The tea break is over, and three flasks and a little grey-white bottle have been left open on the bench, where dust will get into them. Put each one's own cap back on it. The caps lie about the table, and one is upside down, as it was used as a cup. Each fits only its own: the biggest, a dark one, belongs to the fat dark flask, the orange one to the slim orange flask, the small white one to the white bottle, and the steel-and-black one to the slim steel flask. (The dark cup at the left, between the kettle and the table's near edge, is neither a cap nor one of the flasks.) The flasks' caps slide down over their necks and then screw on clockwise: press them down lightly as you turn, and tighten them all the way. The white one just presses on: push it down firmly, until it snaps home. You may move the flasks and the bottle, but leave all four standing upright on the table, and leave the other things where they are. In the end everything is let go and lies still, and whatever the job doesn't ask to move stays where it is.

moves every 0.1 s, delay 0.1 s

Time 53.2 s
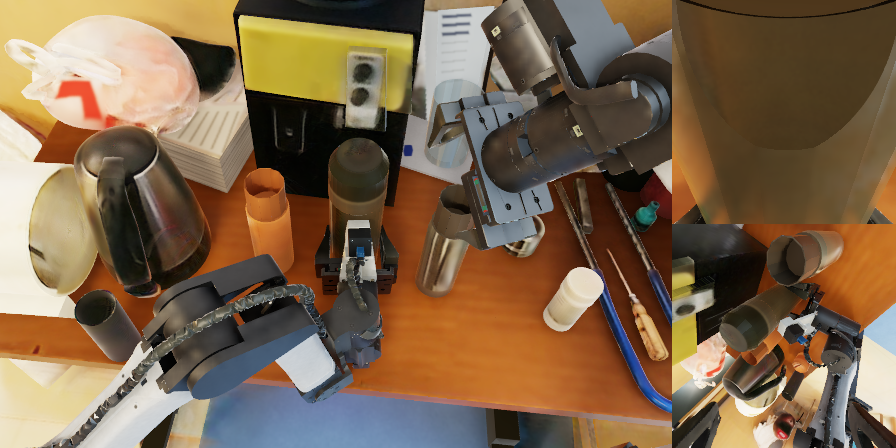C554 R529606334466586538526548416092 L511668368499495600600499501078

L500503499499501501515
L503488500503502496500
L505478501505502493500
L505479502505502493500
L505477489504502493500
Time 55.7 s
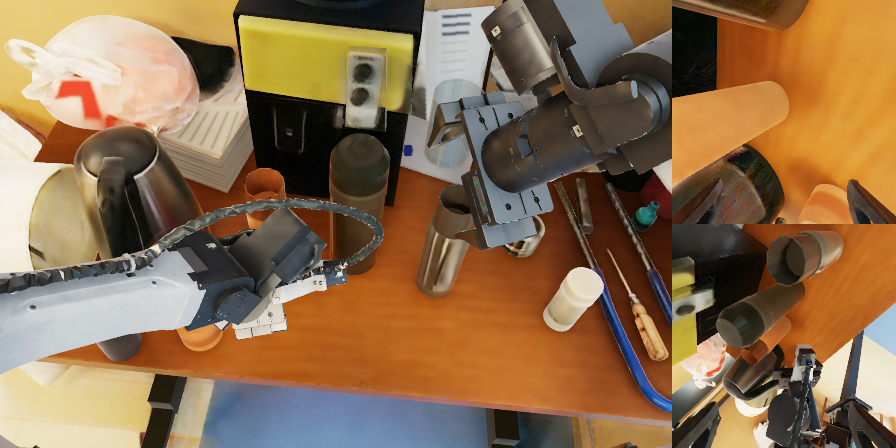C554 R529606334466586538526548416092 L475665342497585553514553416088

L445507464452500498500
L459504468461499496500
L472504471469500495500
L488503475479502496500
L497499482486503497500
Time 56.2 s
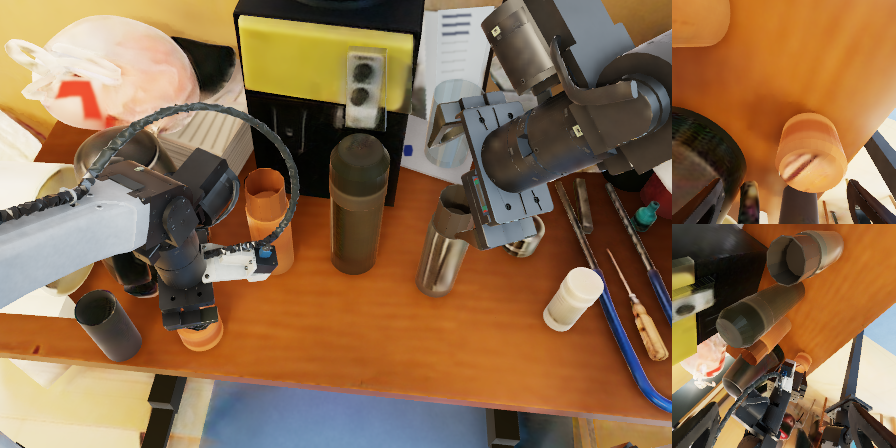C554 R529606334466586538526548416092 L455668336496599510520511403088

L502497489492502498500
L502496494495501498500
L501497495496501499500
L501497496496501499500
L500497497497500499500
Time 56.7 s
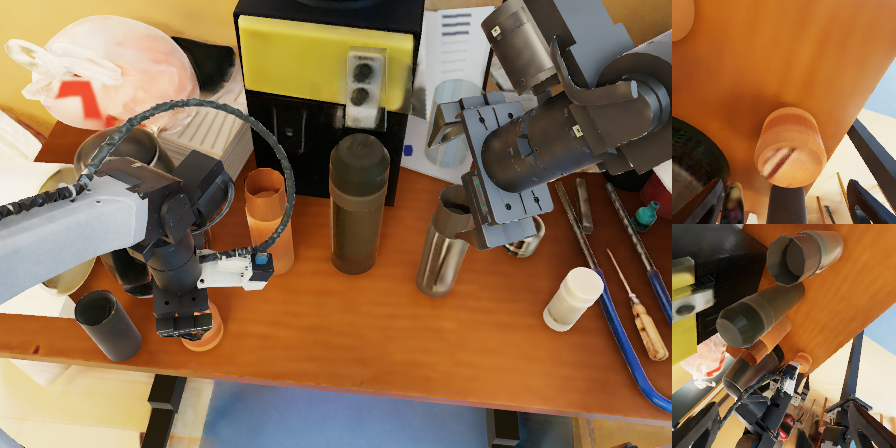C554 R529606334466586538526548416092 L455668333498600503518503402088

L500498498
hold
hold
hold
hold
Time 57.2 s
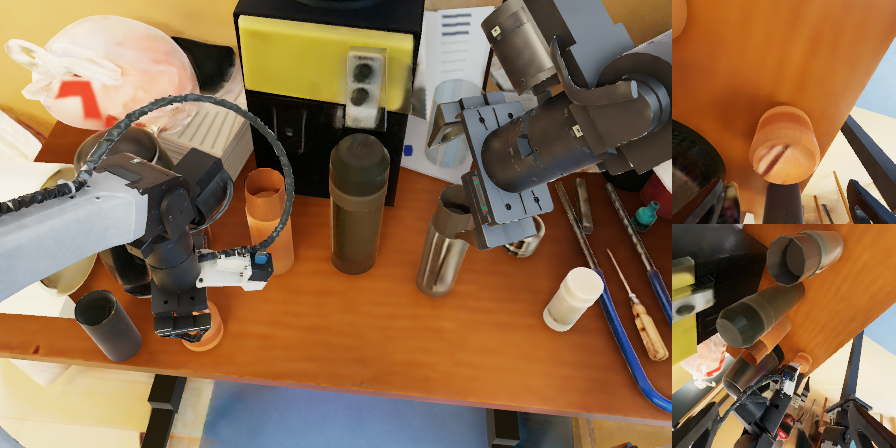C554 R529606334466586538526548416092 L455667332499600500518500402088

hold
L500511501
L500523501
L500532500
L499538498
L500530500
L501521503
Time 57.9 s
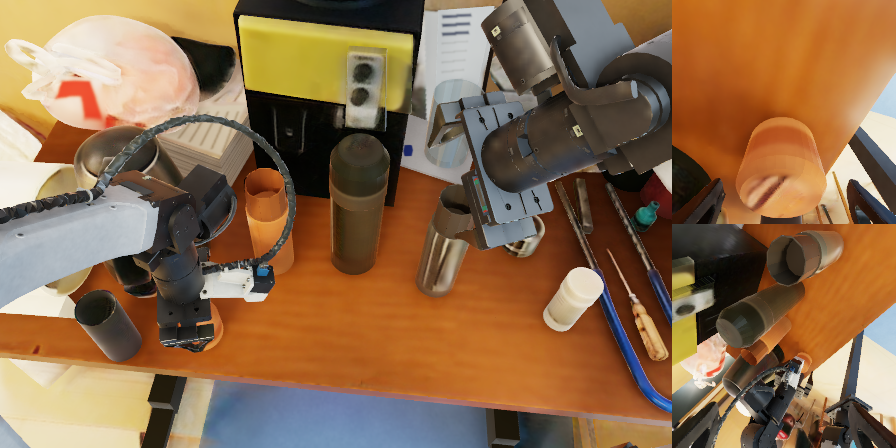C554 R529606334466586538526548416092 L454675331498600498518499402088

L501512503503500499489
L501508501502500500489
L499507499501500500494
L499506497
L498506497
